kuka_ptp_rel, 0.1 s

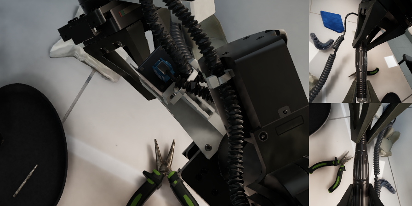R joints 55 85 52 -27 1 -23, 207 -25 100, 30 39 -87, 94 -27 20, 23. L joints -23 114 72 -62 61 77, 231 53 102, -45 -76 -47, -87 24 43, 15. Camera -24 -77 753, 34 17 -93, 47 -88 1

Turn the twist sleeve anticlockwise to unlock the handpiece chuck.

R: PTP_REL {A1 1.83, A2 -0.35, A3 -1.44, A4 2.12, A5 3.88, A6 -0.48}
R: GRIP(0.0)
L: PTP_REL {A1 0.00, A2 0.05, A3 0.08, A4 -0.13, A5 -0.08, A6 0.26}
L: GRIP(0.0)
